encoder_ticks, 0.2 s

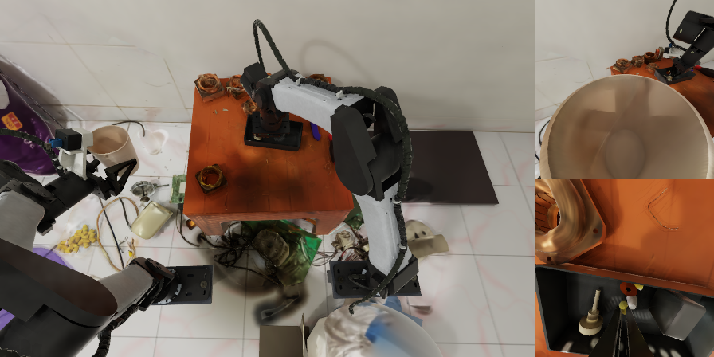R joints 32 133 103 -51 6 32, 414 -7 17, 19 0 -98, 0 -100 0, 8. L joints 51 77 39 -30 65 63, 274 343 153, 80 -45 -40, -47 -88 3, 71. Camera 21 24 641, 37 -3 -93, -3 -100 2
2417,3559,3217,1469,2115,2414,8,2624,2919,2494,1708,2783,2765,71

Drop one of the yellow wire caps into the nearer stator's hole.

2421,3536,3229,1413,2116,2417,0,2624,2919,2494,1708,2783,2765,45
